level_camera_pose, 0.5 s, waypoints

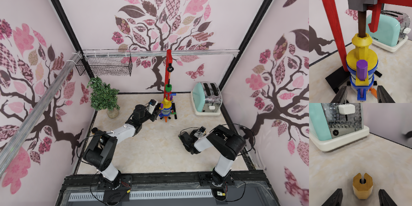R 335 846 425, 66 26 71, 73 1 -68, 50. L 14 693 530, 67 26 70, 71 5 -70, 40. Camera 894, -1 76 65, 100 1 0
R584711356566526571573501432050 L503673383567526570571505430040

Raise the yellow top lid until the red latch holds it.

R584711356566526571573501432051 L509678389567526570571504430041
